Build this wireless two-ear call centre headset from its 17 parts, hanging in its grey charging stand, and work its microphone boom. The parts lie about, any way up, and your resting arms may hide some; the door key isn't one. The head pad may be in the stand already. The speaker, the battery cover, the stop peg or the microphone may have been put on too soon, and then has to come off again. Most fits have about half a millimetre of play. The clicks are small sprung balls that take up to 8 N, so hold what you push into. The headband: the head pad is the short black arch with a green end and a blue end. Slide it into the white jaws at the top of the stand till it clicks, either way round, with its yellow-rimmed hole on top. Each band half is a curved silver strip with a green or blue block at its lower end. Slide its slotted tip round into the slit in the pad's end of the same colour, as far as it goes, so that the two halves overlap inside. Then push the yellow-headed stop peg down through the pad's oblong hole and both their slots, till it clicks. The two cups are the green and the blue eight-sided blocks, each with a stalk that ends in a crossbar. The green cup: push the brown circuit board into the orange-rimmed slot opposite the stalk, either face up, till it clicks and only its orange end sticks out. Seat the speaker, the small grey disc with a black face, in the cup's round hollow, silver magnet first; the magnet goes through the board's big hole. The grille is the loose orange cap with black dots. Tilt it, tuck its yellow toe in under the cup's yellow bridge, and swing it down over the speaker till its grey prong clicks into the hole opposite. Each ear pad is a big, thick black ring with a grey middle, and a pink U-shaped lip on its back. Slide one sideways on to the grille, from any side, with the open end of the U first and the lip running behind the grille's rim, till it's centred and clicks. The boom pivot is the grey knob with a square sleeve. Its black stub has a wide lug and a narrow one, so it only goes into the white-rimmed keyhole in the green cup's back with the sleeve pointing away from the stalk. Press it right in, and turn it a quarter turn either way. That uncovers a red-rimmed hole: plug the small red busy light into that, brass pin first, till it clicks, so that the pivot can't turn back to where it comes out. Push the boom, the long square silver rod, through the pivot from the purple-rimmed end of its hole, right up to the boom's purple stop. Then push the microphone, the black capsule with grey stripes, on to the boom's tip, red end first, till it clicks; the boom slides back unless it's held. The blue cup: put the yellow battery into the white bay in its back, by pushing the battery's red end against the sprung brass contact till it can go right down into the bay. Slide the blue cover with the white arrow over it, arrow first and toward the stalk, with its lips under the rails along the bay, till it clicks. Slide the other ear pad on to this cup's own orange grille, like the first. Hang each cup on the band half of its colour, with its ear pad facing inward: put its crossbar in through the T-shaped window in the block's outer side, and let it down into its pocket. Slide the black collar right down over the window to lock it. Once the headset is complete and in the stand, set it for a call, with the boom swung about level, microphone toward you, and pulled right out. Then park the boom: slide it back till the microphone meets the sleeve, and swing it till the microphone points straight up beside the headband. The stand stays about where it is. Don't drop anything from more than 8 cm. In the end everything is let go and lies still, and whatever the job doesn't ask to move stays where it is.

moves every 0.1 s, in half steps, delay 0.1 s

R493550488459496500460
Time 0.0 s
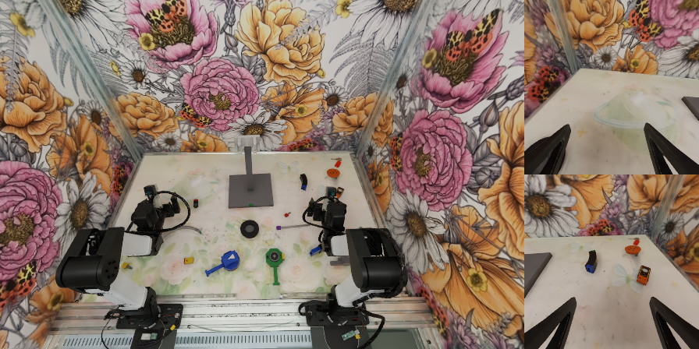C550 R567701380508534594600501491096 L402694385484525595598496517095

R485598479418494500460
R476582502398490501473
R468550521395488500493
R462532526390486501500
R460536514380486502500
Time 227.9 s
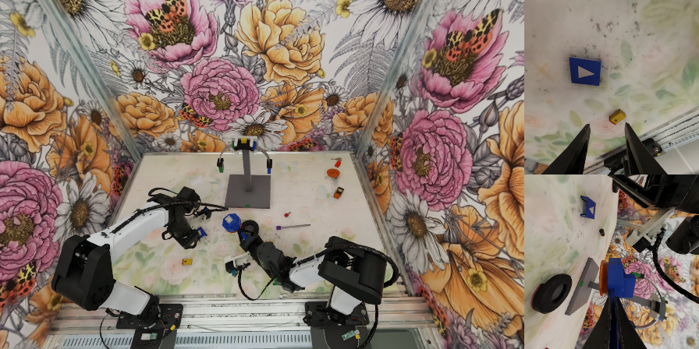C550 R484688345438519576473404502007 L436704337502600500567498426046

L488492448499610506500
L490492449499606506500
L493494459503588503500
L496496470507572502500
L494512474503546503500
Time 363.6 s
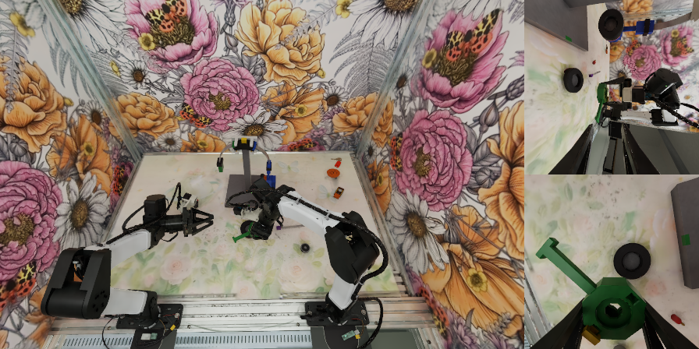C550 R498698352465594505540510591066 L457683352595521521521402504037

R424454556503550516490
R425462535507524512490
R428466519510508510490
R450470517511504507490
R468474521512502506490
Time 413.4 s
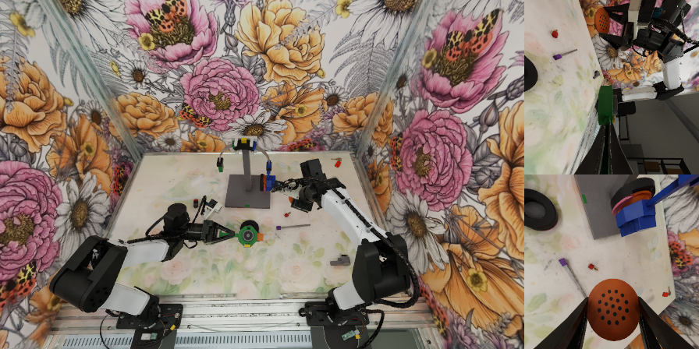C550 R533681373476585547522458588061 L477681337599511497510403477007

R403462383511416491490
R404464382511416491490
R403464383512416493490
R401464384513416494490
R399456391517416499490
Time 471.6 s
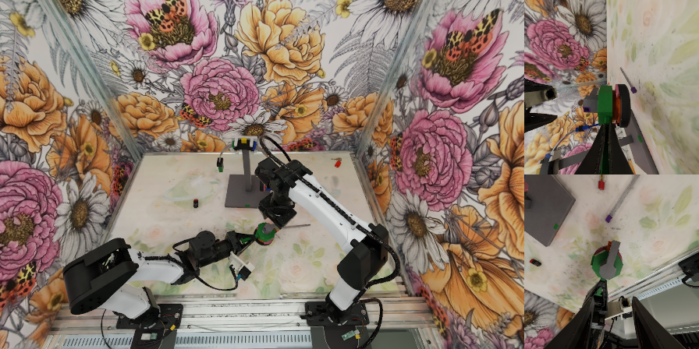C550 R510671339482598498560509421050 L494693336585524547476597495007

R488534520489542512500 L500504500
R491542508489526506500 L502504499
R490530503494514505500 L502504499
R491516505498510504500 L502504499
R489504509501508504500
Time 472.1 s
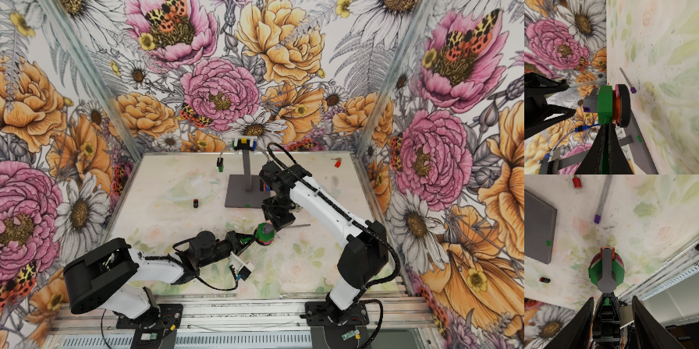C550 R509677340479598495547505412050 L494693336585524546475597494007

R492502509501506504500
R492502506500506503500
R494502505
R495502504
R497502503
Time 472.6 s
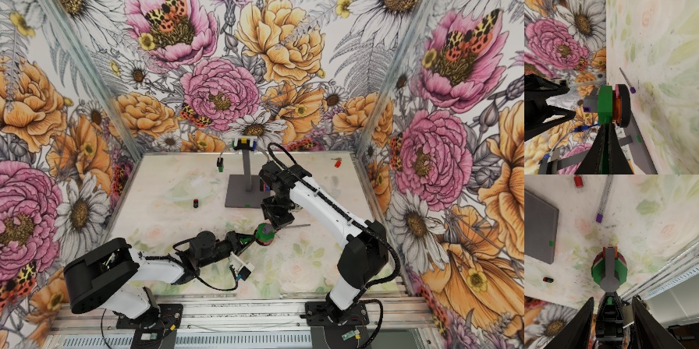C550 R508677341478597496545506411050 L494693336585524546475597494007

hold
hold
hold
hold
R495518509502500506500
R490532516502500512500
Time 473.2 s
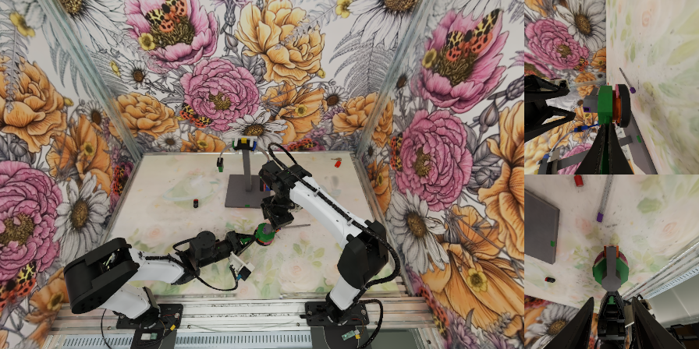C550 R508677341477597496544507411050 L494693336585524546475597494007

R487534519504502515500
R485526517504500512500
R484516513506498508500
R488512507505498506500
R493514503503498503500
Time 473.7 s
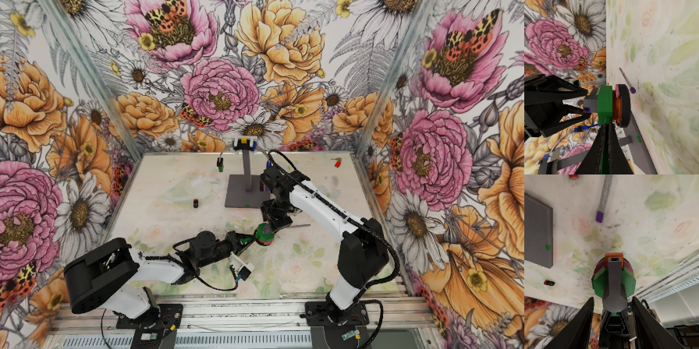C550 R507684343473596496542508410050 L494693336585524546475597494007

R496510501
R496508498503498500492
R496510495500498500492
R498512494499498498495
R498508494
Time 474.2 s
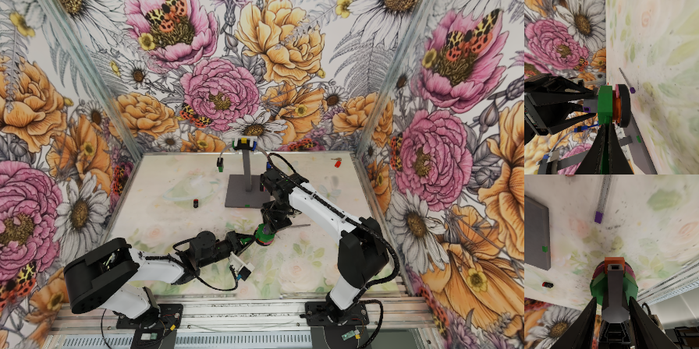C550 R507687343473596495542507410043 L494693336585525546475597494007

R497504497
R497502497
R496500498
R496500498
R496500498
R497500497
R497500497
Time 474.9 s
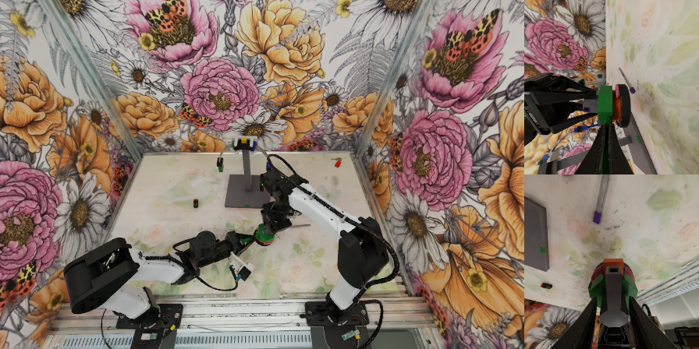C550 R507688343473596495543507410043 L494693336585525546475597494007

hold
hold
hold
hold
R500498500500500500460
R500498500500500500460
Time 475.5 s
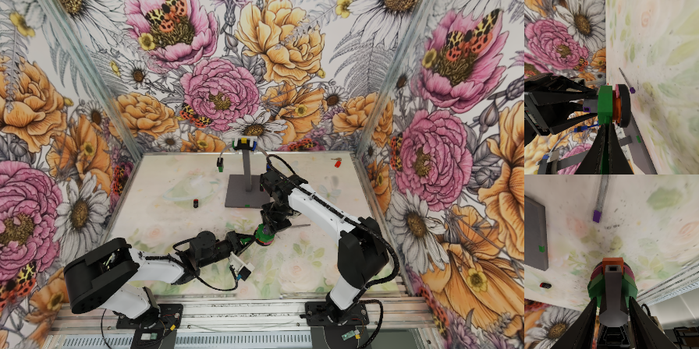C550 R507688342473596495543507410030 L494693336585525546475597494007

R500498500500500500471
R500498500500500500471
R500498500500500500471
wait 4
R500500500 L500492500502500499493
L503486500503500497493
R502502499 L504480502506502495493
R500502497 L504476502507502492493
R500502497502492499490 L504476502507502492493
R502502499503484500490 L506476501507502492493
R500502500506474501490 L504478499505502493493
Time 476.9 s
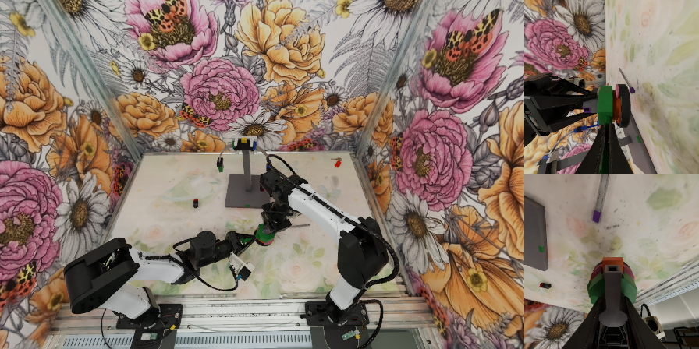C550 R507688342473596495544507410030 L495693336585525546475597494007

R499502498510464502490 L504478499506502495493
R500502500511460501490 L504480499506502495493
R500502500513456503490 L503482500505500496493
R500502500514452501490 L503484500505500496493
R500500500514450501490 L501488502
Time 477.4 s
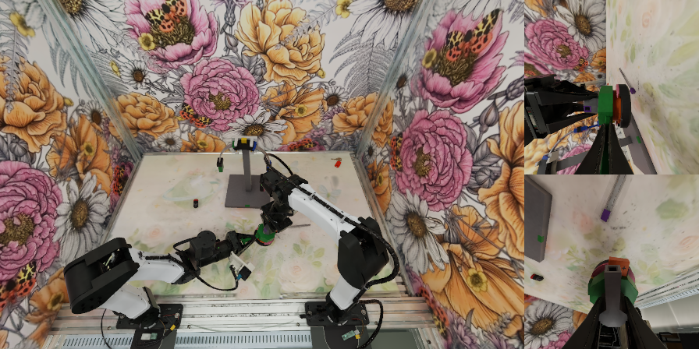C550 R508688342474596495559513420030 L495693337585525546475597494007

R499500498511460501490 L500488500
R500500497507474502490 L500488500
R500500497503484500490 L500488500
R500500497503490500490 L498488501
R500502497501492502490 L498488501
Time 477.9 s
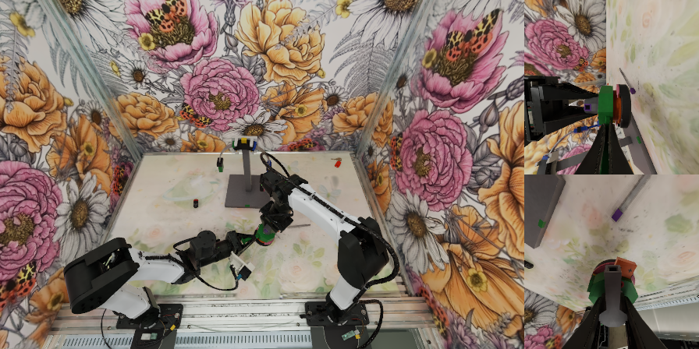C550 R508688342474596496570516430030 L495693336585525546475597494007

R500502497500494500490 L500488500
R500502497 L500488500
R502502499 L498488501
R502502499 L498488501
L498488501
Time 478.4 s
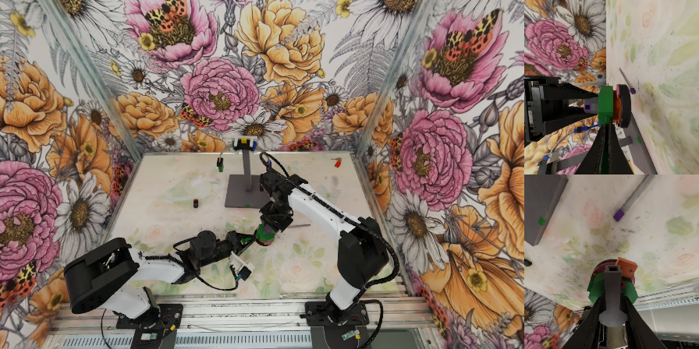C550 R508688342474596496572517432030 L495693336585525546475597494007

L500488500
L500488500
L500490500
L500490500
L500490500
L501490502
L501490502
L501490502
L501490502
L501490502
L501490502
L501490502
L501492502
L501492502
R500500500504486499490 L501494502
R500500500508474501490 L500496503502500499493
R500500500511462501490 L498500501
